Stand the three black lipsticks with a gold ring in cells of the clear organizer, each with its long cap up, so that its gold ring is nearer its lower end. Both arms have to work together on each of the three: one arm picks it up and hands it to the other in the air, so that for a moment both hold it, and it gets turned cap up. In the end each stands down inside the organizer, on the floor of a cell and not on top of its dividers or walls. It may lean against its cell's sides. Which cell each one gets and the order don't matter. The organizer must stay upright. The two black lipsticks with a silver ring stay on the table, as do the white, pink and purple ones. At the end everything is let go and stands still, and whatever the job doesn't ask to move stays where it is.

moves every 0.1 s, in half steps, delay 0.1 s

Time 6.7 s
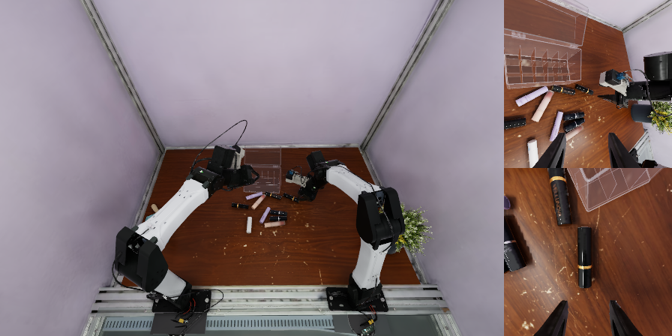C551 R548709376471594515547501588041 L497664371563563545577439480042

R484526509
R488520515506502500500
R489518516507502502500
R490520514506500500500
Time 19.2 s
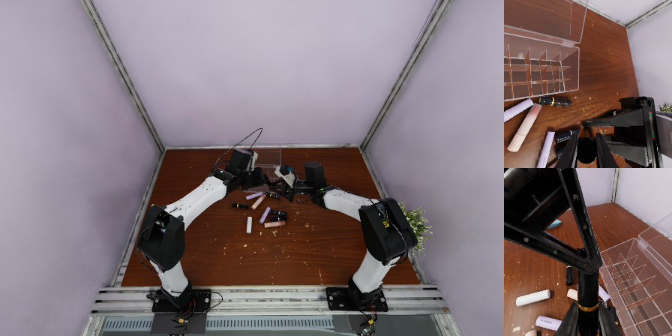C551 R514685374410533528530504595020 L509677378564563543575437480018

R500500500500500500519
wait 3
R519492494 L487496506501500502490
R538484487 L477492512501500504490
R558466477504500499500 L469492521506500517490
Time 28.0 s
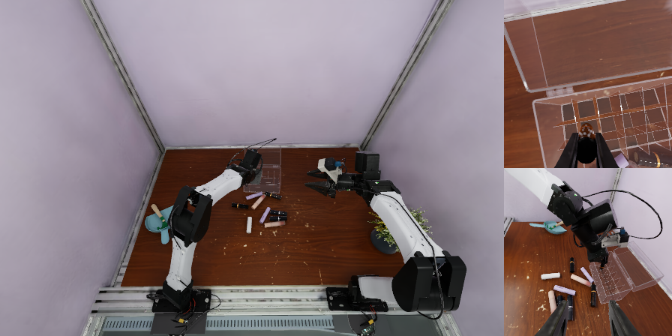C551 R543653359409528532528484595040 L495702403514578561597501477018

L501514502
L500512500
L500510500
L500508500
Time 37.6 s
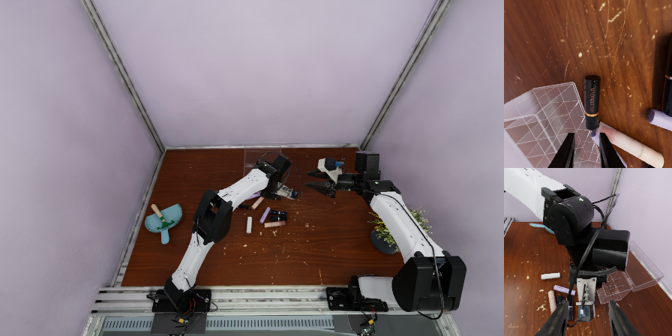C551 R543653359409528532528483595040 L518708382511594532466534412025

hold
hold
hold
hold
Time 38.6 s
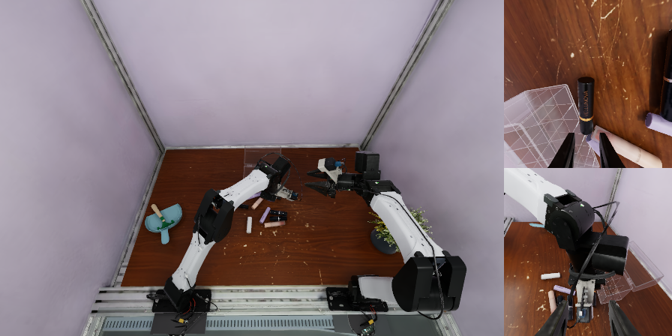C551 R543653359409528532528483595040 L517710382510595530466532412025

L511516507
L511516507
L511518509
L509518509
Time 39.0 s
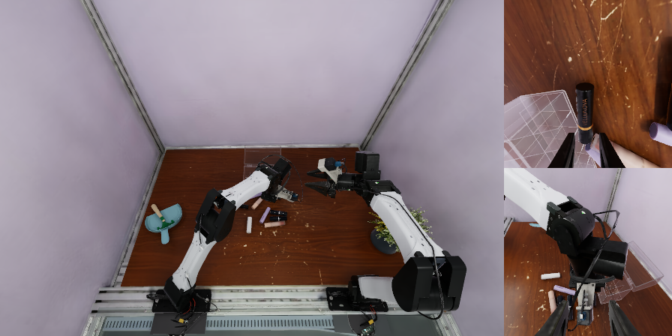C551 R543653359409528532528483595040 L518713382510595530466532412025

L509520509
L509518509
L507512508
L507512508
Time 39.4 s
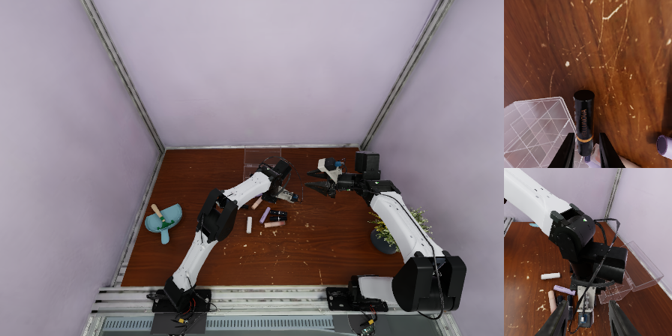C551 R543653359409528532528483595040 L519716383510595530466532412025

L507512508
L507512508
L505512509
L504508507
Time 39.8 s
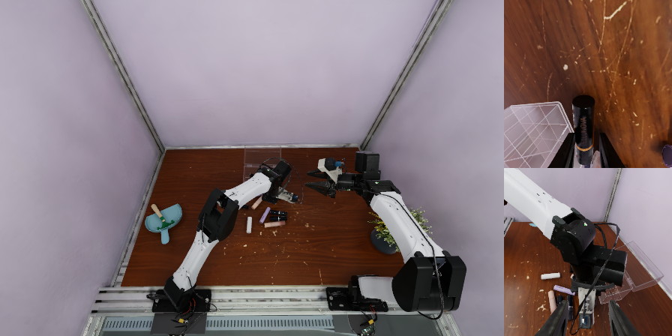C551 R543653359409528532528483595040 L519718383510595530466532412025

L504504507
L504502505
L504502505
L502502506
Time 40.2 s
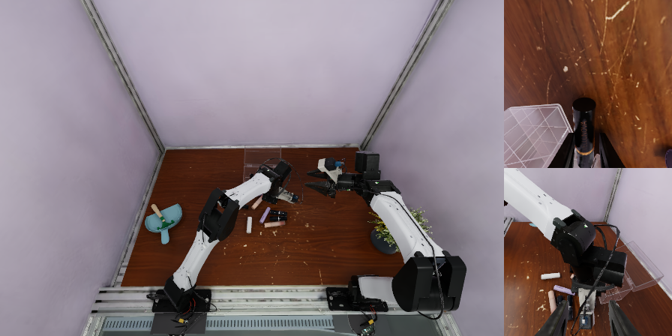C551 R543653359409528532528483595040 L519718384510595531466532412025

L502502506
L502502506
L502502506
L502502506
L502502506
L501502504
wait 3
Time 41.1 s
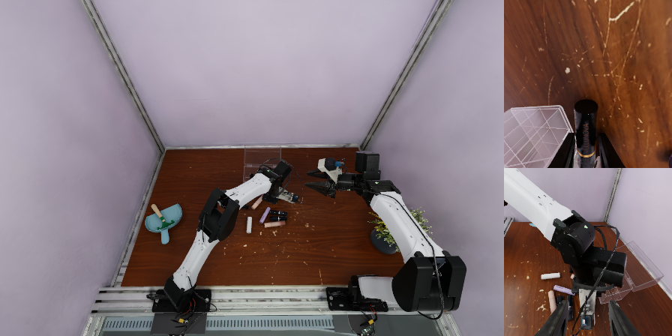C551 R543653359409528532528483595040 L520719384511594531466533412025

hold
L500500500500498500475
L500500500500500500475
L500500500500500500483
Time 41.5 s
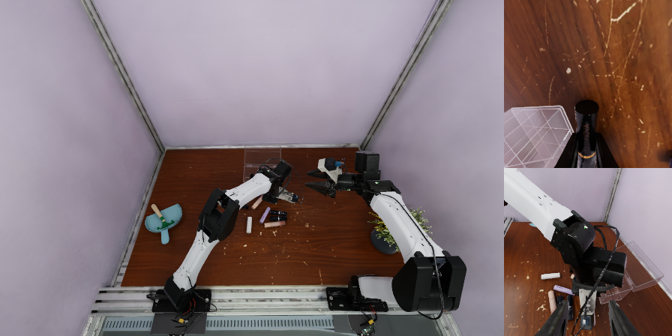C551 R543653359409528532528483595040 L520719384511594531466533412018

L500500500500500500483
L500500500500500500483
L503478501504500499490
L504456505507500496490
L502434499507500496490
L500414494506500494490
L496390489502502487490
L496370487499504479490
L498366488495506466490
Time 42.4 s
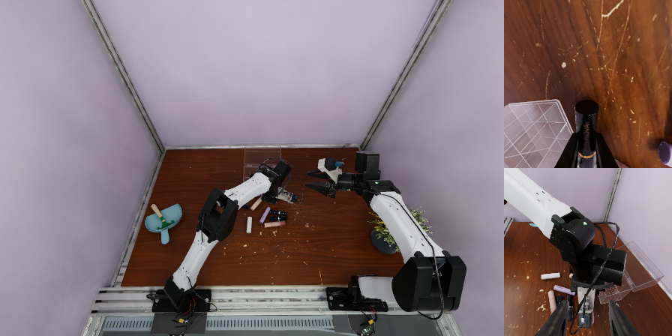C551 R543653359409528532528483595040 L519716382510595530466531411018

L499376490489510455490
L491394491484512451490
L489412485479516450490
L492422477477518449490
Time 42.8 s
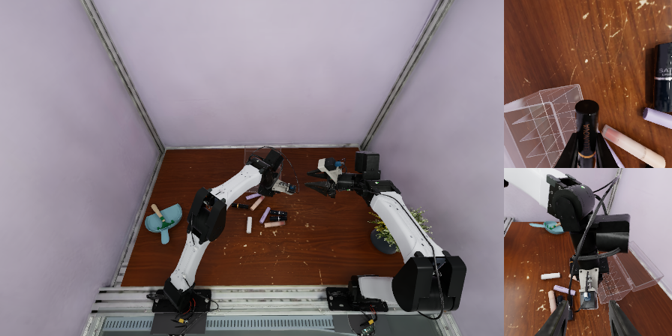C551 R543653359409528532528483595040 L517703382527593524472532409018

L499420471476522447490
R478518509 L501416470480522448490
R456534519 L501414470483520449490
R445546525 L501418472487518456490
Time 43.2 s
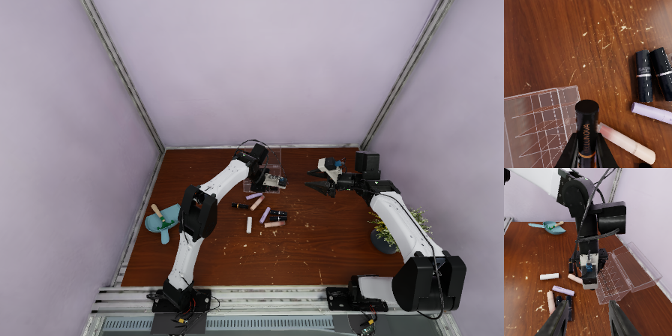C551 R542653360409527532528482594040 L514699381547588510474525407018

R439556531 L501418472487518456490
R442552540500506500500 L499418473487518456490
R448544539502508499500 L495422472489516460490
R449540536502508499500 L491418472486516458490
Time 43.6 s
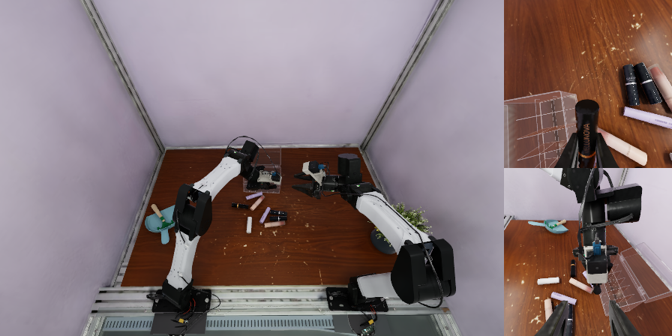C551 R531662363408528528525484596040 L513694380561579501475521406018

R454532532502508499500 L491418472488516458490
R459528528503508501500 L491420472488516458490
R464526525500508500500 L491420473488516458490
R471522520500506500500 L492424471489516460490
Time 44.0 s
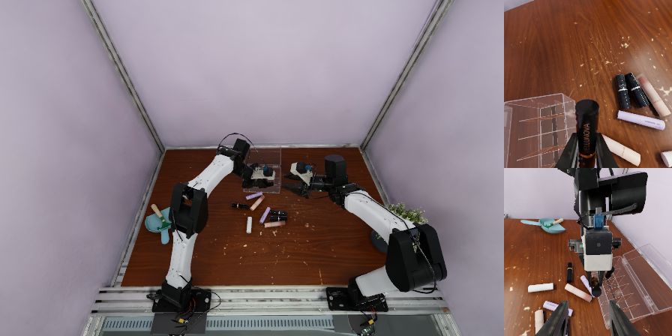C551 R524667367409528529526484595040 L510690380573569493475518405018

R474518517 L493428473490514463490
R478514516 L496432476493514466490
R485508511 L498442482496510474490
R485506511 L501448485497508480490
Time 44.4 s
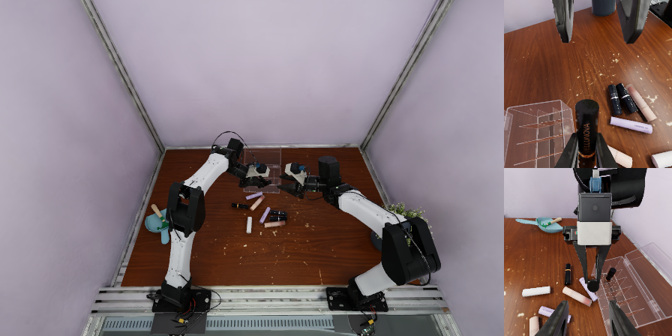C551 R520670369409529530526484595040 L508686378580559487473515405018

R482504510 L503454489501506483490
R480506511 L503456491502506487490
R479504511 L502460493502506487490
R485500511 L502460493503504489490
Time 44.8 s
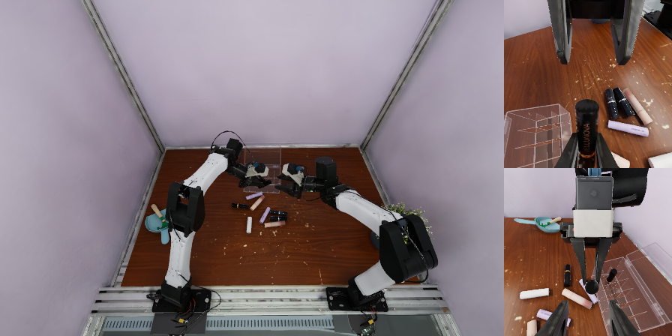C551 R518671370409529530526484595040 L508684377582556485472514405018

R489496510 L503462495503504489490
R492492509 L501464496503504489490
R494492508 L501464496503504489490
R494492508 L501464496503504489490
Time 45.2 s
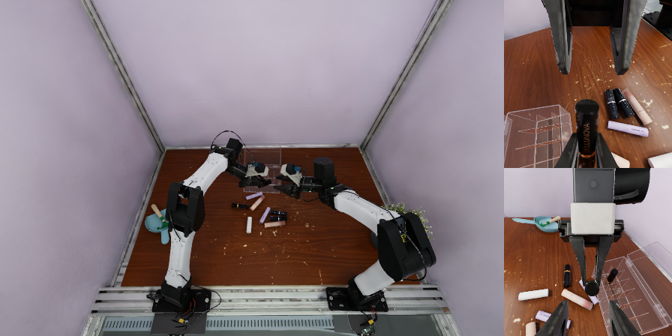C551 R517672370409529530527485595040 L508684377582556485472515405018

R494492506 L501464496503504489490
R494492506 L501464496503504489490
R494492506 L501468496503504491490
R494492506 L501476496502502493490
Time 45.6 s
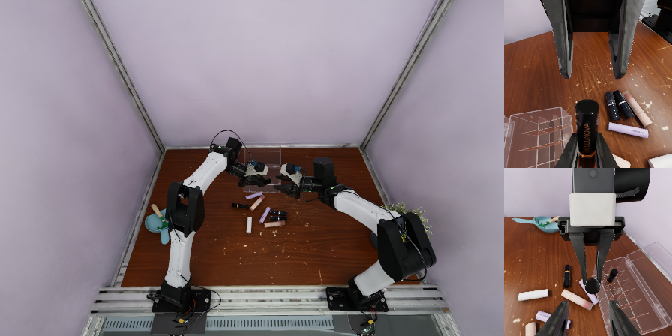C551 R517672370409529530527485595040 L508682377583554484472516405018

R494492506 L501484496
R494492506 L501488496
R494494506 L499488496
R497496505 L499490496
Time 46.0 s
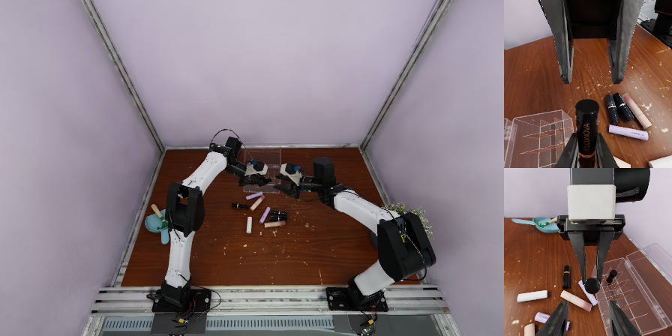C551 R517671370409529531527484595040 L509681377584552484471516406018

L499490496
L499490496
L499490496
L499490496
L499490496
L499490496
L499490496
L499490496
L499490496
L499490496
L499492496
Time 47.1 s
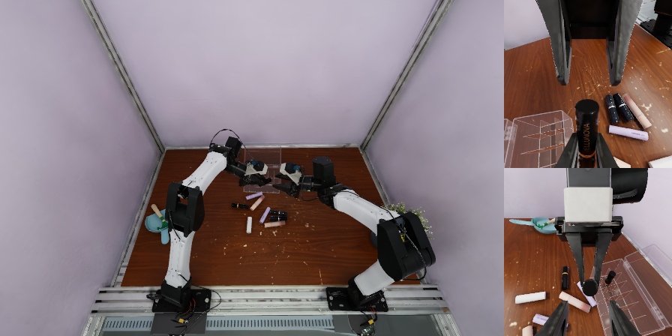C551 R517671371409528532528484595040 L509681377584552484471517406018

L499494498
hold
L499504498
L499504498
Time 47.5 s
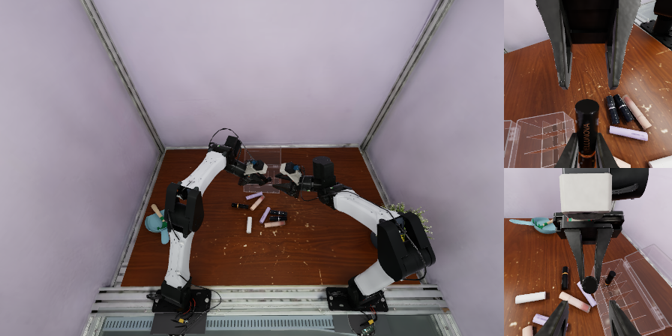C551 R517671371409528532528484595040 L509679376584551484471518406018

R489502506 L500502500
R478506509 L498500501
R480506509
R481506506
R485502507502504499500
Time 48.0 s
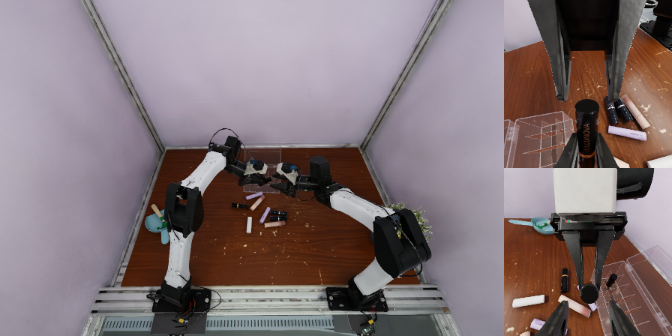C551 R514672372409529531527484595040 L508679376584552484472517406018

R484500508
R484502508
R484504509
R490502508
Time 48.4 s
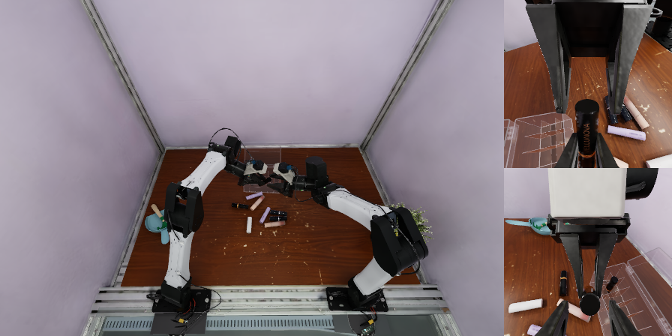C551 R511673373410529532528483595040 L508679376584552484472517406018

R489502506
R489502506 L501504502
R491500505 L501504502
R497500503 L501504502
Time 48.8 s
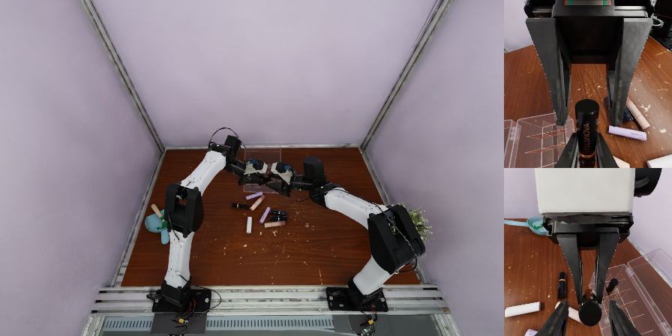C551 R509673374410529532528483594040 L508678376584551484472517406018

L500506500
L500508500
L500508500
L500508500
L500508500
L500508500
L500508500
L500506500
L500508500
L500508500
L500508500
L500508500
L500508500
L500508500
L500508500
L500508500
L500506500
L500506500
L500506500
L500506500
L500506500
L500506500
L500506500
R500500500500500500460 L500506500
R500500500500500500460 L500506500
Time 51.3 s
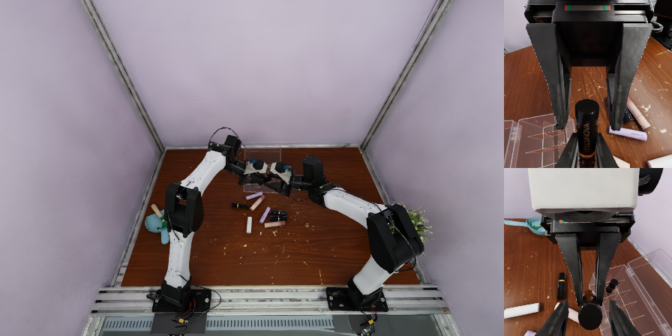C551 R509673374410529533529483594029 L508678376584551484472518406018

R499500498500498500483 L500506500
R499500498500498500483 L500506500
R499500498500498500483 L500506500
L501506502
L501506502
L500506500
L500506500
L500506500500500500523
L501504502500500500523
L500504500501500502519
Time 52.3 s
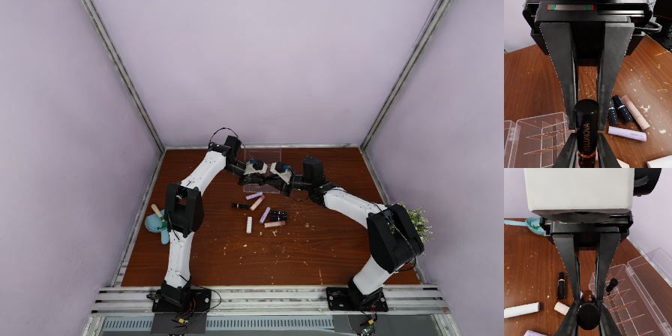C551 R509673374410529533529483594018 L508679376584551484471517406030

hold
hold
hold
R509498503497502499490 L478490505
R517494507 L458482508
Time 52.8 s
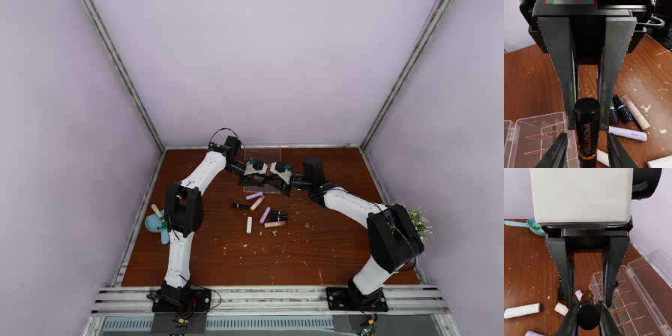C551 R509673374410529532528483594018 L508679376584551484471517406039

R513496525487512487490 L435486507501496515500
R508502544478522480490 L423494503501492529500
R500514557472530472490 L423516490497492543500
R497542560463534464490 L422528482498492551500
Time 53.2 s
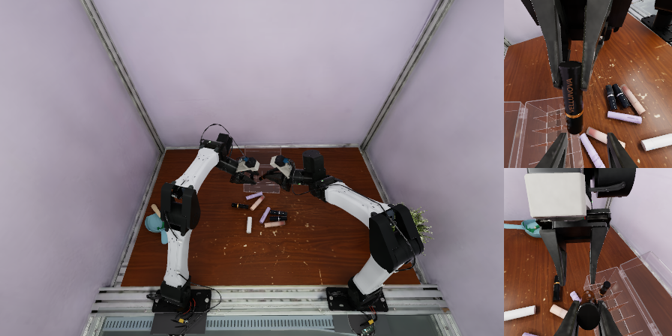C551 R509667379412531536532483593018 L499678379582556487474516405039

R495570554453536461490 L422530480500492557500
R498576551450538458490 L420530480503490558500
R503576547450542458490 L417528477505490559500
R505574547452542457490 L414530476505488559500
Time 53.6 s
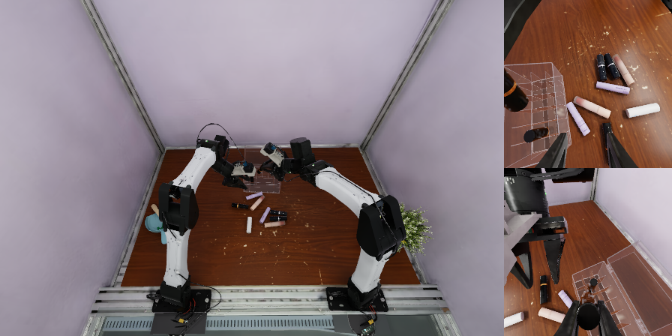C551 R505669391425551542544491589018 L488687376564576488474507404039

R508576537455540460490 L417528479504488556500
R511580528458536463490 L423524485503486552500
R516578516462530468490 L433518489503488546500
R515574508471522476490 L451504491504490532500
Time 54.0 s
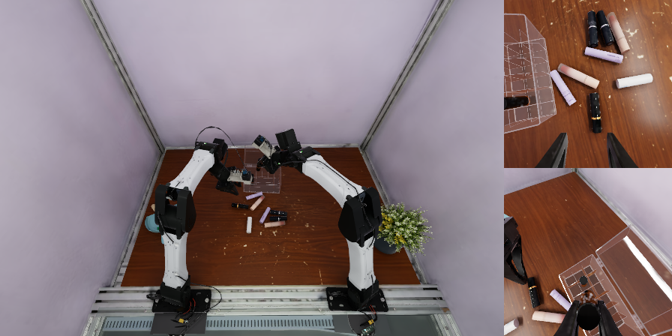C551 R502673397438565544555496583018 L480693374547588490476502403039

R512566504477516482490 L468492492505492522500
R509558501484510489490 L479482494504494513500
R504548505489508491490 L487478498505496509500
R503538503491506492490 L489476497504496507500
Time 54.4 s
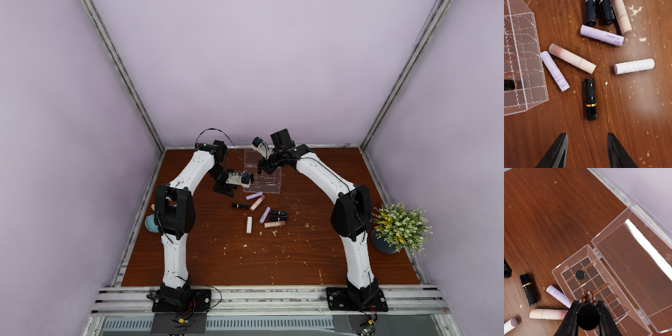C551 R503680399445572541559499580018 L476695374539592490478499403039

R501536502494506494490 L491476497506496504500
R501536502494506496490 L491476497506496504500
R498540501494504496490 L491476497506496504500
R499542503494504496490 L491476497506496504500
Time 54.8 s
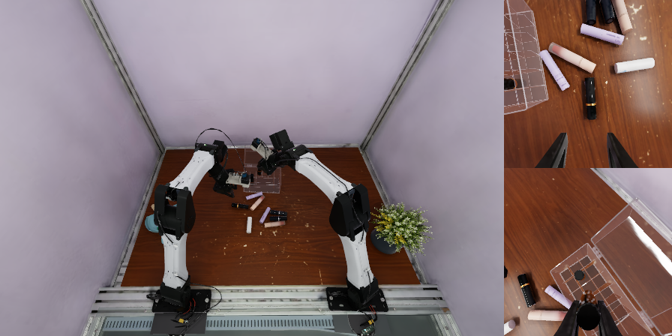C551 R502681399445573541560499580018 L476695374539592490478499403039

R501542502494504494490 L491476497506496504500
R502544499494504494490 L491476497506496504500
R504540499494504494490 L492480496504498505500
R504538499494504494490 L495488497
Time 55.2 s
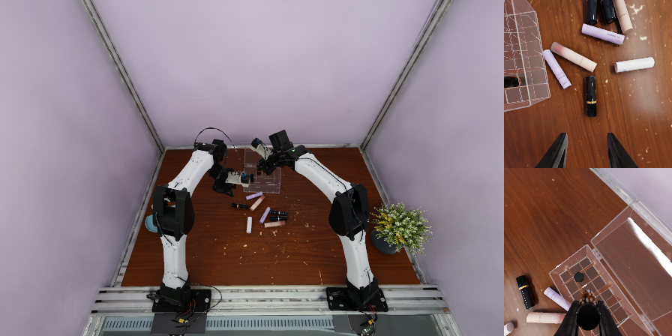C551 R502682400445573542560499580018 L475693374538592493479501402039

R504536499494504494490 L497498497
R504536499494504494490
R504536499494504494490
R504536499494504494490
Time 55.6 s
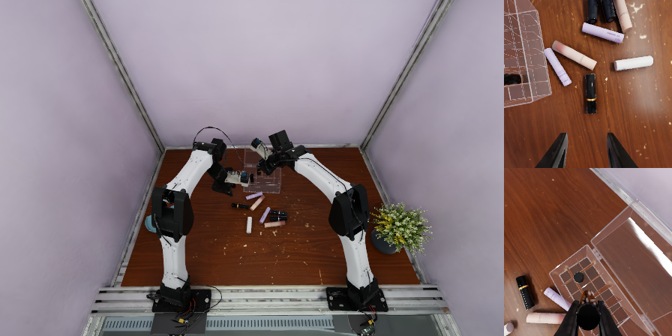C551 R502682400445573542560499580018 L475692373537593494479502402039

R504536499494504494490
R503534497494504496490
R503526497494504496490
R504512499
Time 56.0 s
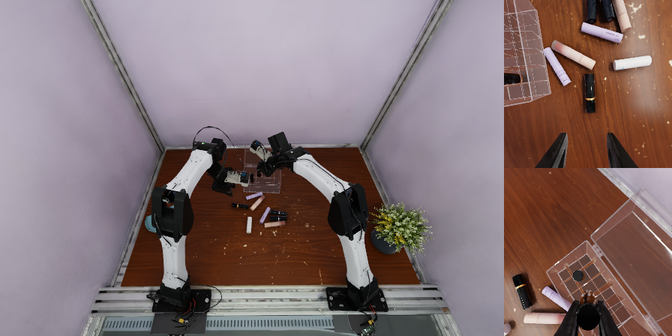C551 R502686400447575541561500579018 L475692373537593493479501402039

L502506499
L502508499
R500496500 L500506500
L500506500
L500508500
L500508500
L500506500
L502506499
L502508499
L503506501
L501506502
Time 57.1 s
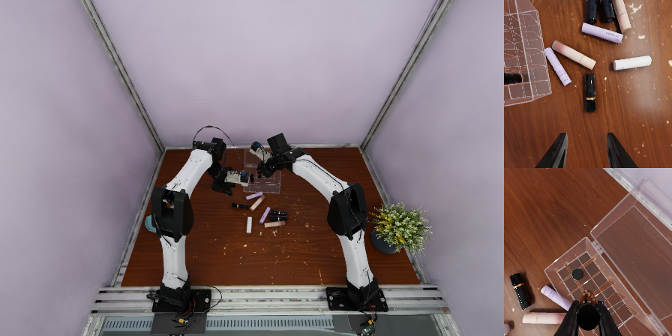C551 R502687400449576540562500579018 L475691373537593493479501402039

L501508502
L501508502
L500508500
L500508500
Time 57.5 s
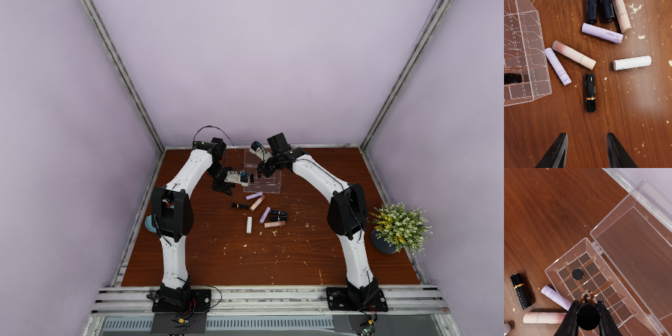C551 R502687400449576540562500579018 L475691373537593494479501402039

R501504502 L500508500
R499508503 L502508499
R497512505 L502508499
R497514505 L500508500
R498514507 L500508500
R496514508 L500508500
R496514508 L500508500
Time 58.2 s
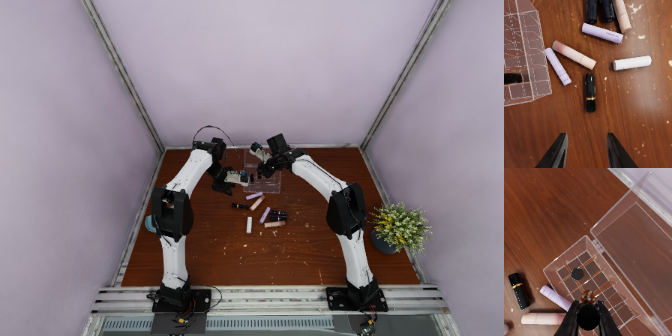C551 R502688400449576540562500579018 L475691373537593494479501402039

R497516509 L500508500
R498520507 L500508500
R499522504 L502508499
R499524503 L500508500
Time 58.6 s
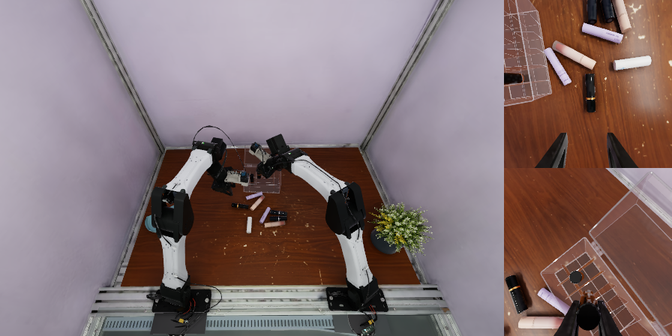C551 R501689401449576540562500579018 L475691373537593494479501402039

R501526502 L500508500
R501526502 L500508500
R500528500 L502508499
R501528502 L500508500
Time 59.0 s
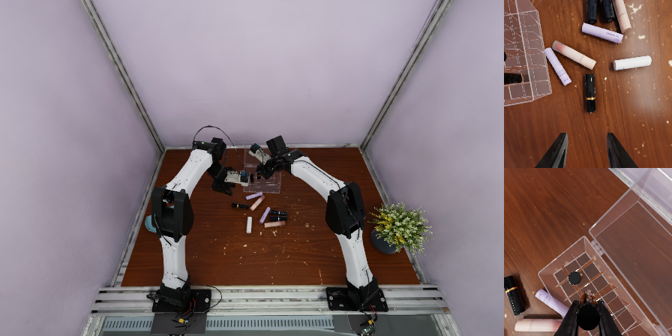C551 R501691401449576541562500579018 L475691373537593493479501402039

R500530500 L500506500
R501528502 L500506500
R503530501 L500506500
R503528501 L500506500
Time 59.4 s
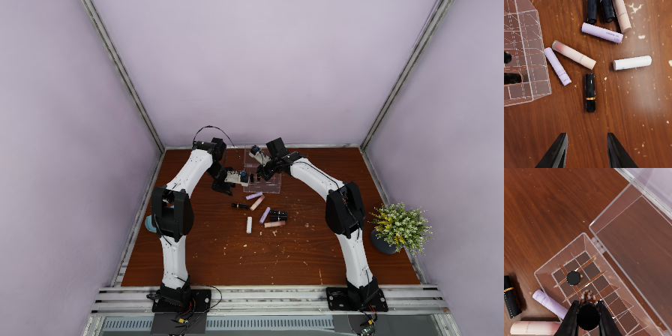C551 R501694401449576540562500579018 L475691373536593493479501402039

R503530501 L500506500
R503530501 L500506500
R503530501 L500504500
R503530501
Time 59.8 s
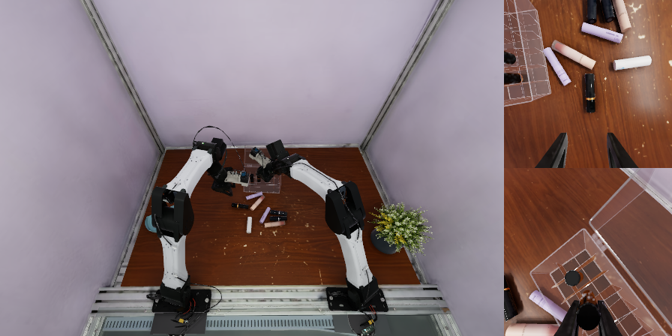C551 R501697401449576540562500579018 L475692373536593493479501402039

R503530501
R503528503
R503528501
R504530501
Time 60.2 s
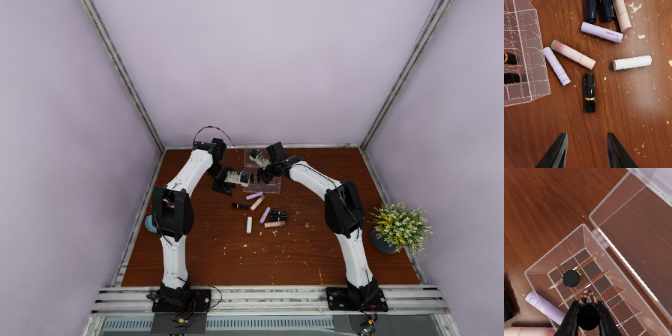C551 R501699401449576540562500579018 L475692373536593493479501402039

R504528501
R504526501
R503524501
R504522501
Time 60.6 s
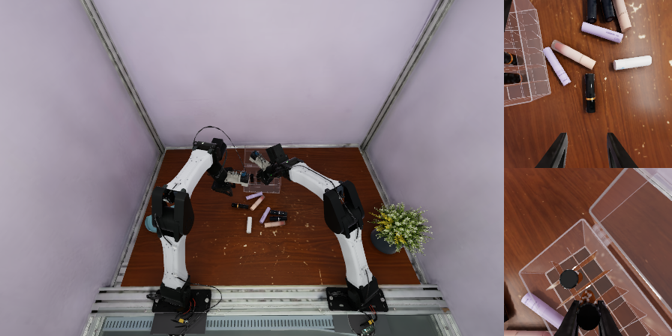C551 R501702401449576540562500579018 L475692373536593493479501402039

R504520501
R504518501
R504516499
R506516498
